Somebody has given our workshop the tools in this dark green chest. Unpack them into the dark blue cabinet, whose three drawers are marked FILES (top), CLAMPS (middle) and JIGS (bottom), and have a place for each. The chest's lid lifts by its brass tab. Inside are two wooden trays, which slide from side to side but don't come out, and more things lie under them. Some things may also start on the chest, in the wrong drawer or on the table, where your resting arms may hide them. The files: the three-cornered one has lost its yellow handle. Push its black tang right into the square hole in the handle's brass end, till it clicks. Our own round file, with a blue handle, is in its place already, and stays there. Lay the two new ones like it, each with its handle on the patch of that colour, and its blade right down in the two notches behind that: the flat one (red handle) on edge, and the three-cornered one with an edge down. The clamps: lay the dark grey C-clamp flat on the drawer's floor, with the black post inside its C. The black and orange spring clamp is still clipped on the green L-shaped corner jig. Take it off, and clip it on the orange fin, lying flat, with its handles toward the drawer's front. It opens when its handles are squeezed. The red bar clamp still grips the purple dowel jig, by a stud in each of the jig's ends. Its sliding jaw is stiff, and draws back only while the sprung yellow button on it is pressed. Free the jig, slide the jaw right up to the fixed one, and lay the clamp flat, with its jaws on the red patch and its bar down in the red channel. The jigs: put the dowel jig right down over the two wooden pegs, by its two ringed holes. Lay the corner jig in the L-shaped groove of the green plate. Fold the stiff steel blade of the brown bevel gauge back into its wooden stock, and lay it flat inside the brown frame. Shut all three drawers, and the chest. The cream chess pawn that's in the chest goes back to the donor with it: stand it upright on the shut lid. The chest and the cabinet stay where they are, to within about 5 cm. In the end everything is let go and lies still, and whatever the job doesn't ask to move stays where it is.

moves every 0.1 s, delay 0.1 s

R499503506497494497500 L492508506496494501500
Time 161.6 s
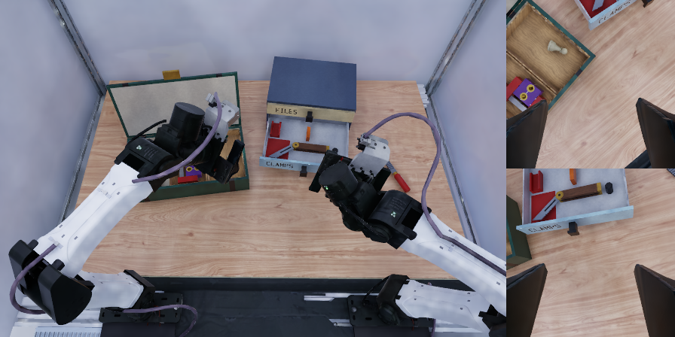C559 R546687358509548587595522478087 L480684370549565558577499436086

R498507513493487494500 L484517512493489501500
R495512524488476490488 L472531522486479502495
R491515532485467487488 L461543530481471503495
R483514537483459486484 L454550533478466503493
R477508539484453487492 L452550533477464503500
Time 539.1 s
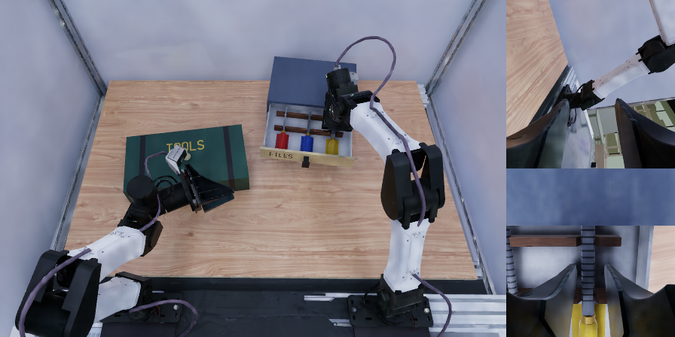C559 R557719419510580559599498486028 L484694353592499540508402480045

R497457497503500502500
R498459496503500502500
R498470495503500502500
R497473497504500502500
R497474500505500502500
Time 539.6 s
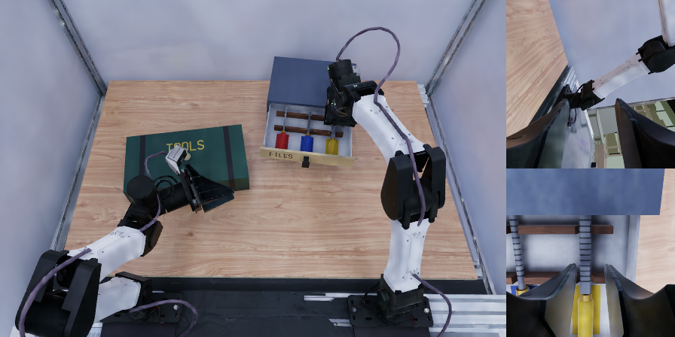C559 R557713417511582556599497486028 L484694353592499540508402480045

R496474502506500502500
R496473503507500503500
R495472504507500503500
R496474505507500503500
R496479504506500502500
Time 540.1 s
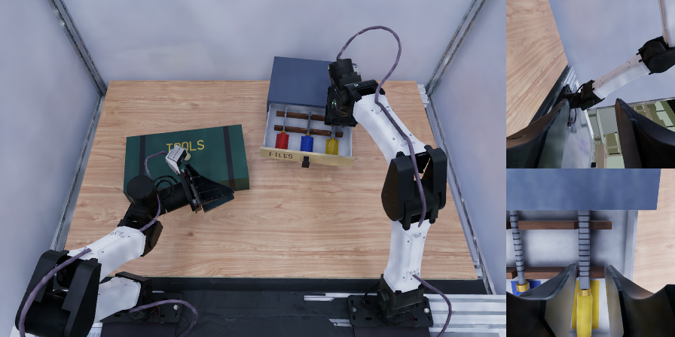C559 R557710417510582557599497486028 L484694353592499540508402480045

R498490502503500501500
R498501501
R499506501
R500507501
R500507501
R500507501
R500507501
R500507501
R500507501
R500507501
R500506501
R500506501
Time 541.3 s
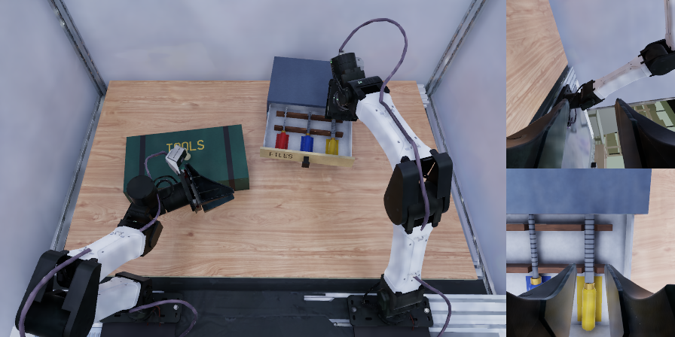C559 R556705417509579561599499486028 L484694353592499540508402480045

R500504501
R500502501
hold
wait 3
R494495491502500500509
R488490483505500499509
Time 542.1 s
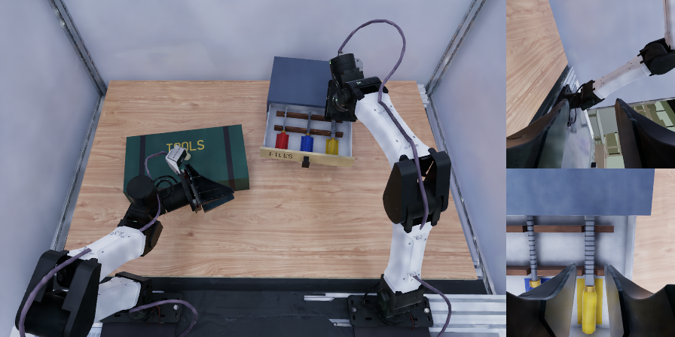C559 R556706418509579560599499486030 L484694353592499540508402480045

R478484466510500499518
R470470453516500498513
R467461447522501499508
R467459449525503500500
R470471450524504501500
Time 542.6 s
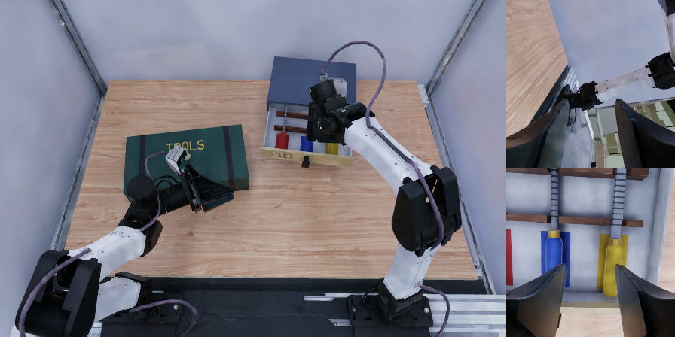C559 R544707400509575566600497491049 L484694353592499540508402480045

R473483449521506500500
R478495456519507499500
R483501464518507500500
R496508483515508501500
R506514498512508501500
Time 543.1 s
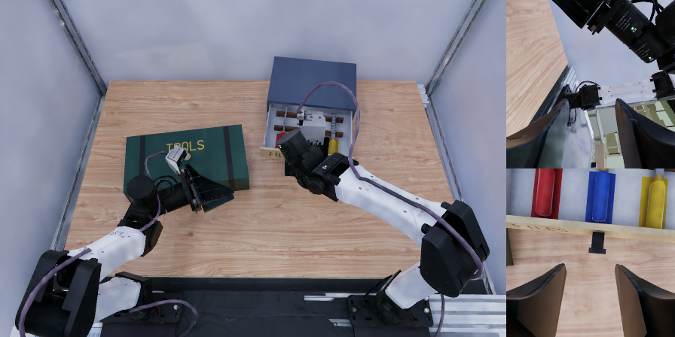C559 R530707380507561579600496494049 L484694353592499540508402480045

R511515509511508502500
R508517511510506502500
R507516513508505501500
R507514516506504500500
R507509516504503500500
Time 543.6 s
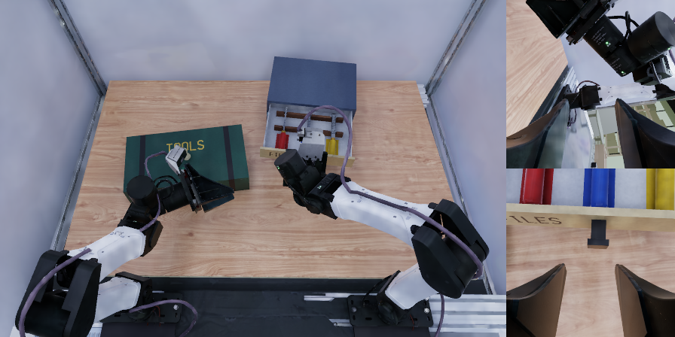C559 R530716380510554584599499489049 L484694353592499540508402480045

R509506514503503499500
R509503510502502499500
R508503507
R508503504
R508504502500501497500
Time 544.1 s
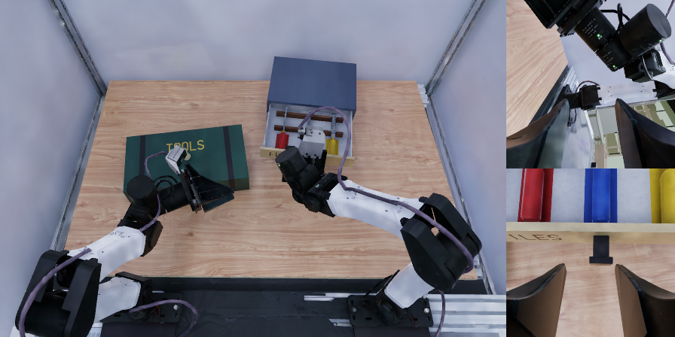C559 R530717384510551585599502487049 L484694353592499540508402480045

R508504501499500497500
R508504500499500497500
R509504500499500497500
R507504500
R504501500
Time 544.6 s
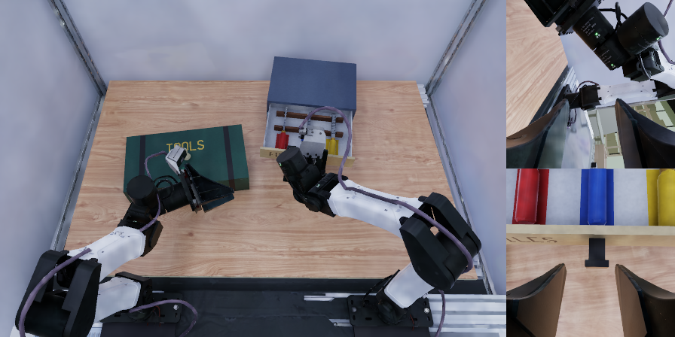C559 R532718384511551585599500487049 L484694353592499540508402480045

hold
hold
hold
R501499503
R501499506
R502498512
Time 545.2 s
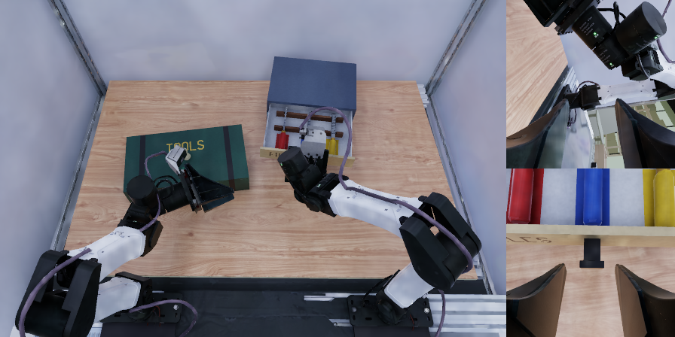C559 R533719385512551585599498487049 L484694353592499540508402480045

R501498516500501500500
R500498523
R497495528
R496491536502499503500
R496489540503498503500
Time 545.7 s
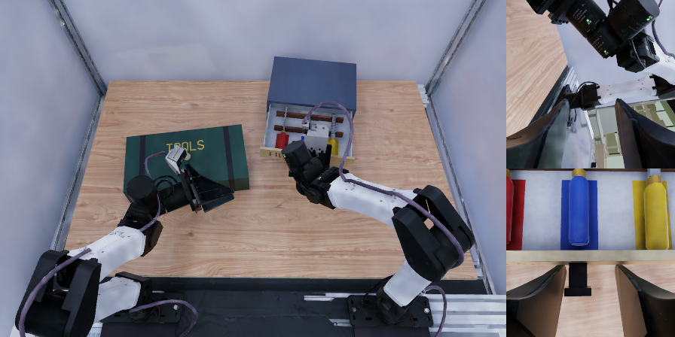C559 R536721390516553583599495484049 L484694353592499540508402480045

R496488545503498503500
R497488548503498503500
R497488550504498503500
R497488550504498504500
R497488550504498504500
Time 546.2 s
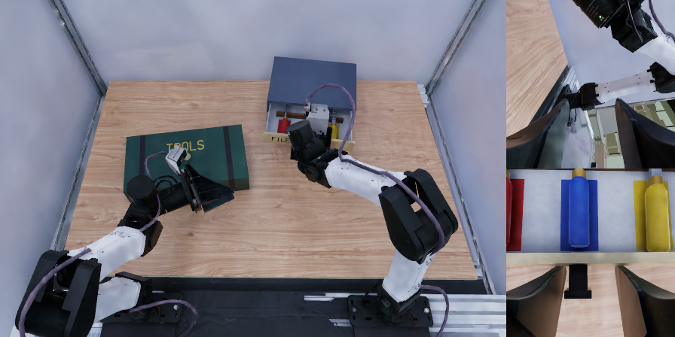C559 R538721404516554583599495484049 L484694353592499540508402480045

R497487550504498504500
R495487537504498503500
R494487534504498503500
R494487530504498503500
R494487529504498503500
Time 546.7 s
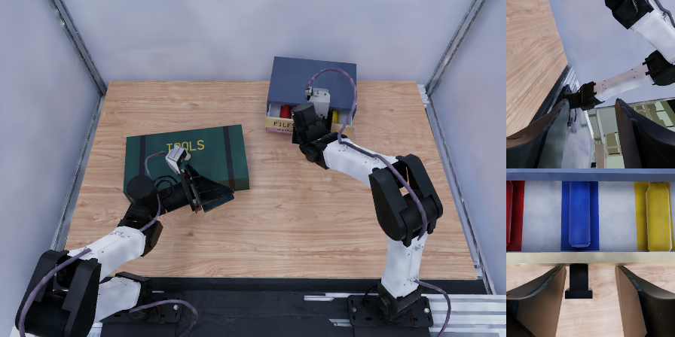C559 R540721417516554583599496484049 L484694353592499540508402480045

R496488528503499503500
R496488525503499503500
R496488524503499503500
R496489519503499503500
R495489516503499503500
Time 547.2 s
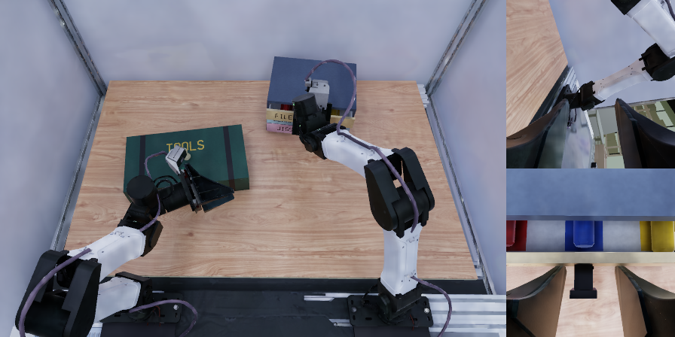C559 R540721424515553583599496485049 L484694353592499540508402480045

R495489516503499503500
R495489517503499503500
R496489517503499503500
R496489517503499503500
R496489515502499503500
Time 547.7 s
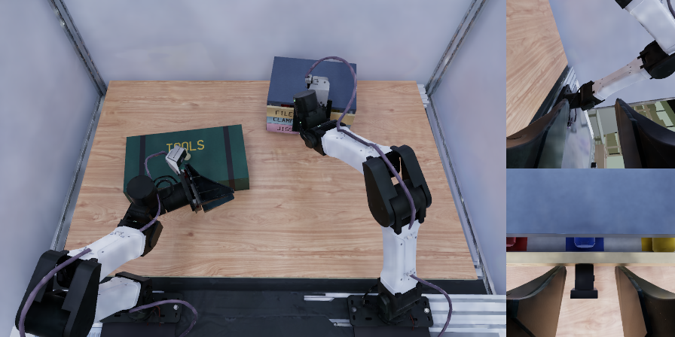C559 R540721427515553584599496485049 L484694353592499540508402480045

R495489514502499503500
R495489511502499503500
R495489510503499503500
R495489509503499503500
R495489509503499503500
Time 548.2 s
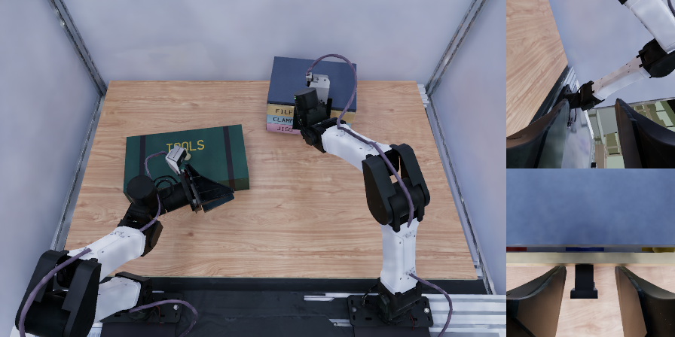C559 R541721429515553583599496485049 L484694353592499540508402480045

R495489508503499502500
R496491506503500502500
R497493505503500502500
R497493505503500502500
R497493505503500502500
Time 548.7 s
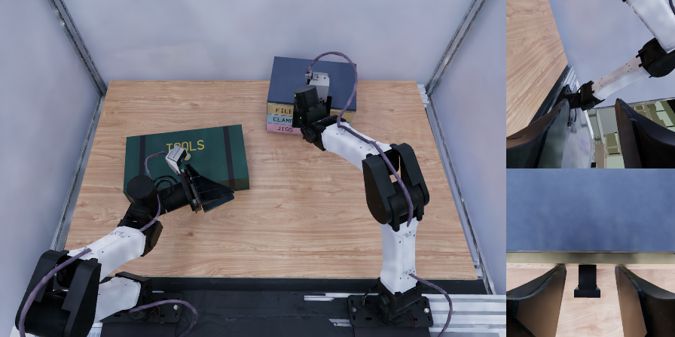C559 R540720430514554583599497486049 L484694353592499540508402480045

R497493505503500502500
R497493505503500502500
R497493505503500502500
R497493505503500502500
R497493505503500502500
R497494504503500501500
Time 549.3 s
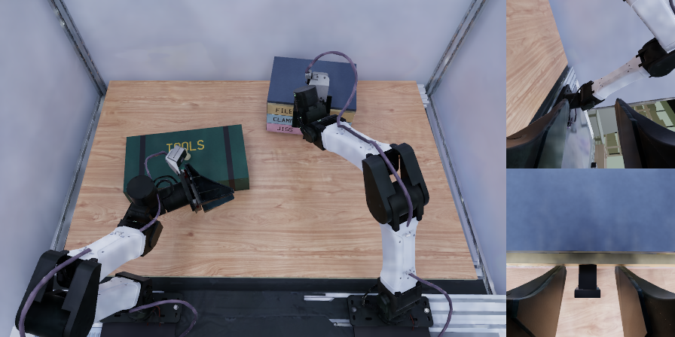C559 R540720430514554583599497486049 L484694353592499540508402480045

R498494504503500501500
R498494504503500501500
R497493497503500501500
R495493489503500501500
R493490475503500501500
R492487463503500501500
R495487461
R499487450497501498500
R504491444494502495500
R506500442491503494500
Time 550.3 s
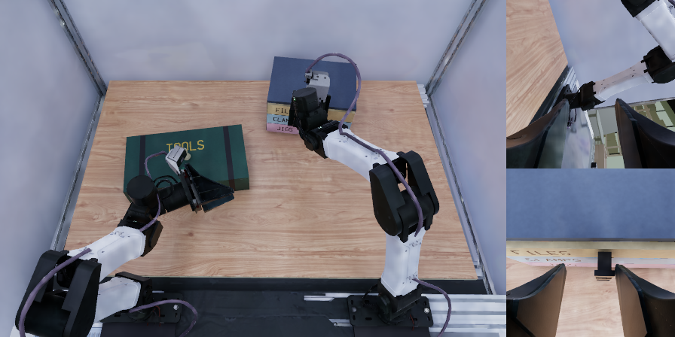C559 R535710425509545589599506488049 L484694353592499540508402480045

R507504442490503493500
R513516453488503491500
R519529460485504489500
R521537466484504489500
R520539468484503489500
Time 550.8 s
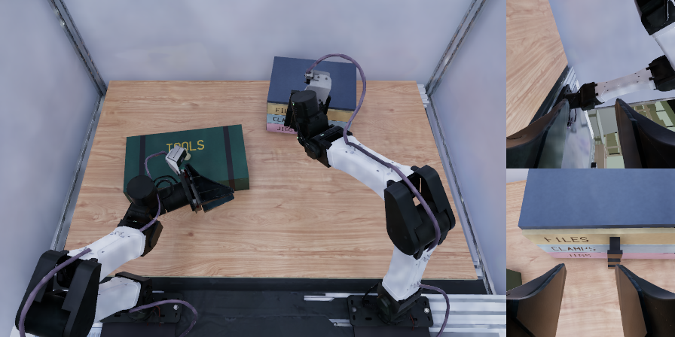C559 R532700418506540591599510489049 L484694353592499540508402480045

R520538469484503489500
R519537469485503489500
R518533471485503489500
R514524476488502491500
R509515483491501494500
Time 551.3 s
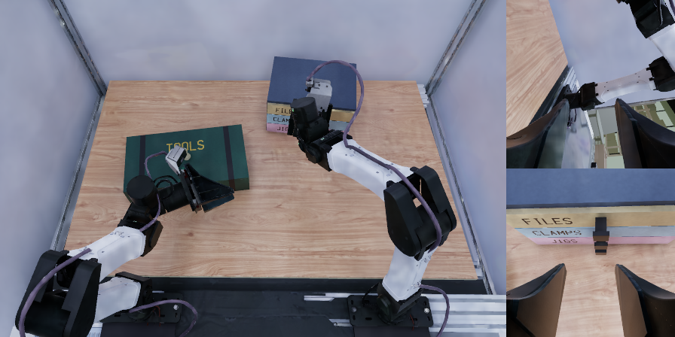C559 R535707413511546588599504486049 L484694353592499540508402480045

R506511488494500496500
R505509492495500497500
R503508495496500498500
R501505498
R499502500
